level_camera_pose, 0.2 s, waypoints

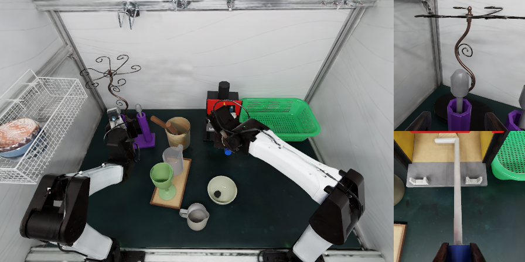R 110 579 454, 6 77 63, 100 -1 -8, 22. L -321 562 540, -39 0 92, 92 0 39, 54. Camera 792, -1 76 65, 100 1 0
R527645364506577563600499492022 L420640385461500592592500539054

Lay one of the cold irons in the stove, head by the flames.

R528642361507577564600498491000 L419640389463500593593501537054
